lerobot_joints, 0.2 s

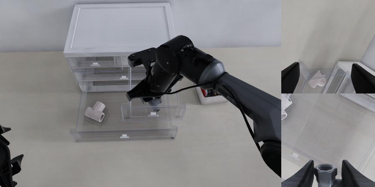R joints 31 114 -102 3 67 11, 355 -2 175, 17 19 -97, 45 -89 -9, 34. L joints 20 46 -29 -14 42 -81, 208 348 190, 60 9 -79, 72 36 59, 67. Camera 12 32 697, 56 -1 -83, -2 -100 0
{"right_j1.pos": 31.0, "right_j2.pos": 114.0, "right_j3.pos": -101.8, "right_j4.pos": 3.0, "right_j5.pos": 67.4, "right_j6.pos": 10.8, "right_grip.pos": 35, "left_j1.pos": 20.4, "left_j2.pos": 46.1, "left_j3.pos": -28.9, "left_j4.pos": -14.5, "left_j5.pos": 42.2, "left_j6.pos": -81.1, "left_grip.pos": 68}

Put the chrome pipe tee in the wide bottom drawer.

{"right_j1.pos": 31.2, "right_j2.pos": 114.4, "right_j3.pos": -102.5, "right_j4.pos": 3.0, "right_j5.pos": 67.6, "right_j6.pos": 11.0, "right_grip.pos": 24, "left_j1.pos": 20.4, "left_j2.pos": 46.1, "left_j3.pos": -28.9, "left_j4.pos": -14.5, "left_j5.pos": 42.2, "left_j6.pos": -81.1, "left_grip.pos": 68}
